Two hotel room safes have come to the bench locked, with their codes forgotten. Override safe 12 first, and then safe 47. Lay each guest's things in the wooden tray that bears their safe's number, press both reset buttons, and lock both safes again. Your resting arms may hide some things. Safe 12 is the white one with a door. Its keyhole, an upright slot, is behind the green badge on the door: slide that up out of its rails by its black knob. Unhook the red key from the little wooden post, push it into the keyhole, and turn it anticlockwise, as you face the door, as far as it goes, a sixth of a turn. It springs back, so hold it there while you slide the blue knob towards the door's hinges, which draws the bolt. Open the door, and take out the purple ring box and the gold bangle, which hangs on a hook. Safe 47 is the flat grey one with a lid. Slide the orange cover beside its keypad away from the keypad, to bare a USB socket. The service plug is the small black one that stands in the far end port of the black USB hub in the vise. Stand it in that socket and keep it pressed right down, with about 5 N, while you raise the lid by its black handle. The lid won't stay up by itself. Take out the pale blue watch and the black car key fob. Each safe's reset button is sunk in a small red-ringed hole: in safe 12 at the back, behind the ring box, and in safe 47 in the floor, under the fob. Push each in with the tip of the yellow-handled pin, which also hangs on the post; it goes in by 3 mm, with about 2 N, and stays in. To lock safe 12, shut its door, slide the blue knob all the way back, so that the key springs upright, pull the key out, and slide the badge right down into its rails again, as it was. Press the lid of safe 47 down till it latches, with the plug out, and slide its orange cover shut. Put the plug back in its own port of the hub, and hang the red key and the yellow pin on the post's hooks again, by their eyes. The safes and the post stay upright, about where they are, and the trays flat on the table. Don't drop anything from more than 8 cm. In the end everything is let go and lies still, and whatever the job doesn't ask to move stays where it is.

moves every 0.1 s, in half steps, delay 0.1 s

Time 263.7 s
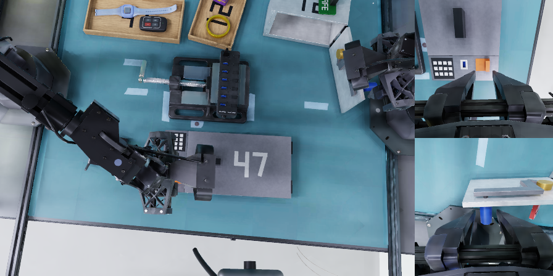C578 R592672316500600501490499599034 L483675265523597501496502400025

L505484492
L504486496
L502490498
L502492500
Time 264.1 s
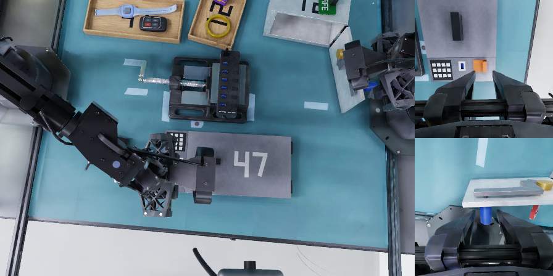C578 R592672316500600501490499599034 L484674264525597500495501400025

L500496500
hold
hold
hold
